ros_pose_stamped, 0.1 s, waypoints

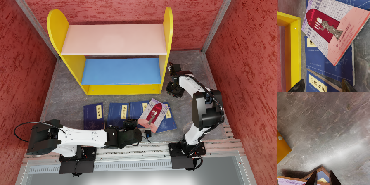R 325 -264 64, 14 2 -99, -49 -87 -8, 18. L 132 -27 93, 64 -39 -66, -72 0 -69, 53. Camera -125 -50 919, 49 0 -87, -4 -100 -2
right_pose: {position: {x: 0.3249, y: -0.2644, z: 0.0642}, orientation: {x: -0.964, y: 0.256, z: -0.064, w: 0.026}}
right_gripper: {position: 0.0177}
left_pose: {position: {x: 0.1322, y: -0.0268, z: 0.0925}, orientation: {x: -0.591, y: 0.694, z: -0.390, w: 0.128}}
left_gripper: {position: 0.0535}

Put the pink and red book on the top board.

right_pose: {position: {x: 0.2938, y: -0.2454, z: 0.0540}, orientation: {x: -0.953, y: 0.281, z: 0.102, w: 0.043}}
right_gripper: {position: 0.0036}
left_pose: {position: {x: 0.1167, y: -0.0838, z: 0.0875}, orientation: {x: -0.485, y: 0.738, z: -0.427, w: 0.195}}
left_gripper: {position: 0.0449}
